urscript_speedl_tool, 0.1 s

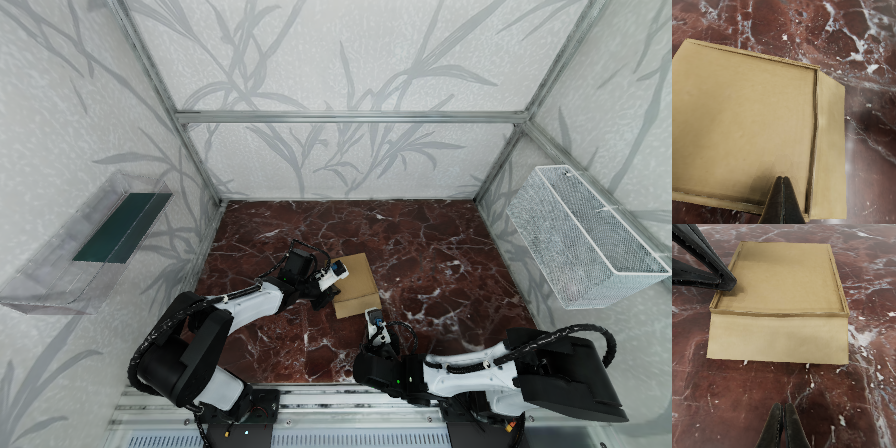R 96 746 229, -22 54 82, 96 0 26, 0. L 2 727 331, 71 66 23, 38 -9 -92, 0. Camera 798, 0 77 64, 100 0 0

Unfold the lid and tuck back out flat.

speedl(in_tool([0.000, 0.000, 0.000, 0.00, 0.00, 0.00]), a=5) # right
rq_move(255) # right
speedl(in_tool([0.002, -0.024, -0.013, -0.09, 0.06, -0.72]), a=5) # left
rq_move(255) # left
